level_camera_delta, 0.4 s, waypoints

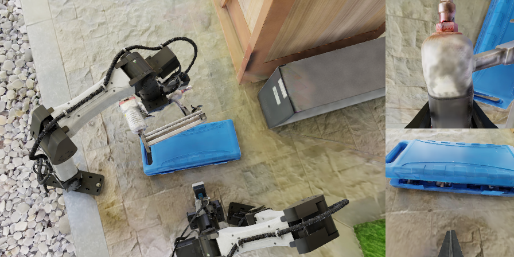R 22 1036 13, -19 67 72, 97 -1 26, 0. L -108 972 293, 10 99 -3, 42 -7 -90, 44. Camera 1136, 0 98 21, 100 0 0

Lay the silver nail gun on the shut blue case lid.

L552467449492514492456
